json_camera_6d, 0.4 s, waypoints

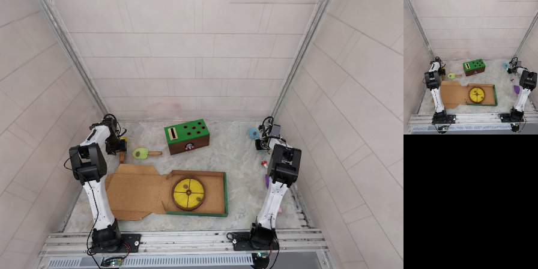R 367 65 1096, -7 10 99, -99 9 -8, 23. L -488 110 1024, -7 58 81, -96 17 -21, 55. Camera 893, 1 -64 -77
{"right": {"position": [0.367, 0.065, 1.096], "rotation": [0.098, 0.991, -0.094, -0.993, 0.090, -0.082], "gripper": 0.023}, "left": {"position": [-0.488, 0.110, 1.024], "rotation": [0.262, 0.794, -0.548, -0.962, 0.173, -0.209], "gripper": 0.055}}

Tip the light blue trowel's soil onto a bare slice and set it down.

{"right": {"position": [0.366, 0.051, 1.081], "rotation": [0.093, 0.991, -0.100, -0.992, 0.085, -0.089], "gripper": 0.000}, "left": {"position": [-0.477, 0.060, 0.967], "rotation": [0.164, 0.813, -0.558, -0.985, 0.104, -0.138], "gripper": 0.056}}
